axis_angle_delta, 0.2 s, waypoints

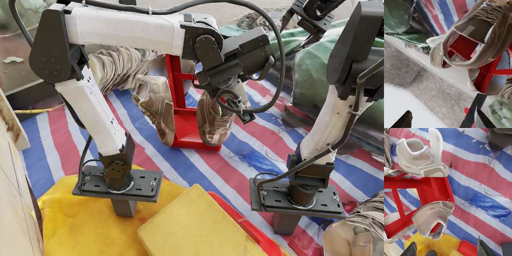R 301 -199 452, 42 25 -87, -33 -85 -40, 60. L 171 -35 392, 82 -15 -55, -20 83 -53, 60. Camera -415 0 734, 75 7 -66, 10 -100 0

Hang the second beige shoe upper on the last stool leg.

right position: 0.0 0.0 0.0; gripper: 6.0
left position: -0.3 0.1 1.3; rotation: -0.89 -0.43 0.16 2.7; gripper: 6.0
